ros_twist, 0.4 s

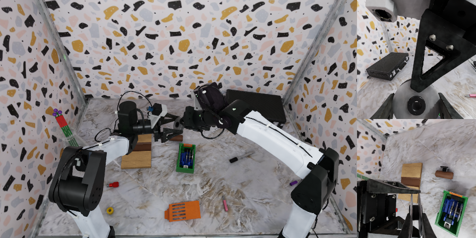R 371 39 266, 50 51 -70, 17 -85 -50, 14. L 373 62 239, 14 -99 -4, -99 -14 -7, 59. Camera -136 88 848, 66 -4 -75, -2 -100 3

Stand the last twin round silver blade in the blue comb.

right_twist: {linear: {x: -0.001, y: 0.003, z: 0.003}, angular: {x: 0.00, y: -0.01, z: 0.00}}
right_gripper: {position: 0.000}
left_twist: {linear: {x: 0.000, y: 0.000, z: 0.000}, angular: {x: 0.00, y: 0.01, z: 0.00}}
left_gripper: {position: 0.085}
